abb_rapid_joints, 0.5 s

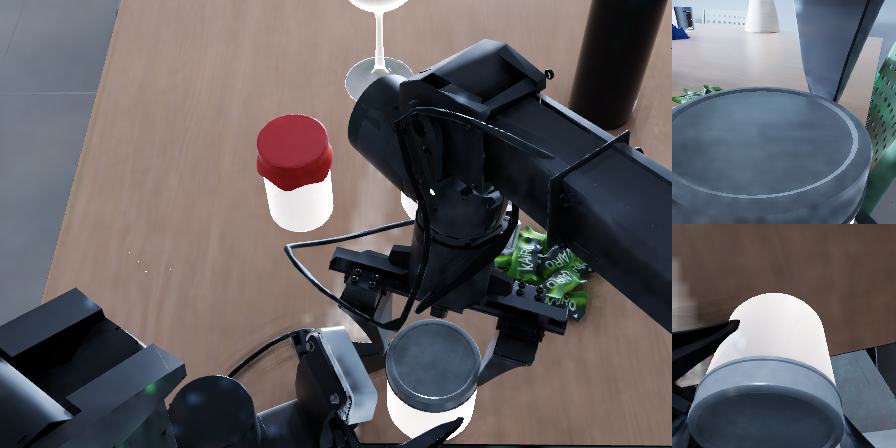R joints 37 131 122 -86 -9 55, 320 -26 86, -18 7 -98, -31 -95 -1, 73. L joints -35 131 37 93 31 3, 318 -21 36, 43 -90 -3, -90 -43 -1, 69. Camera -1 5 705, 58 6 -81, 4 -100 -5
T_ROB_R: MoveAbsJ [36.8,130.9,121.9,-85.5,-9.5,54.6], vmax, fine, tool0;
T_ROB_R: g_MoveTo 72.8;
T_ROB_L: MoveAbsJ [-35.2,131.2,37.1,92.5,30.5,2.7], vmax, fine, tool0;
T_ROB_L: g_MoveTo 69.3;

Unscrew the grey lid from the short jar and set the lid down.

T_ROB_R: MoveAbsJ [36.2,130.8,127.8,-91.9,-9.2,54.1], vmax, fine, tool0;
T_ROB_R: g_MoveTo 32.3;
T_ROB_L: MoveAbsJ [-35.4,130.6,37.0,90.9,30.5,2.9], vmax, fine, tool0;
T_ROB_L: g_MoveTo 28.3;
